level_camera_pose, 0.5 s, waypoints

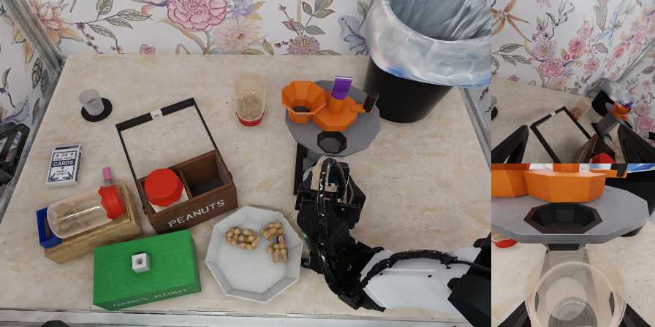R 153 614 320, 18 25 95, 98 -3 -18, 72. L -384 449 329, 53 -7 85, 69 -55 -48, 92. Camera 710, -2 86 51, 100 2 0
R538654330518525595598497482072 L404612332553493585569445452092

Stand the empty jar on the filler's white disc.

R537652338513525596599500487066 L404612332553493585569445452091
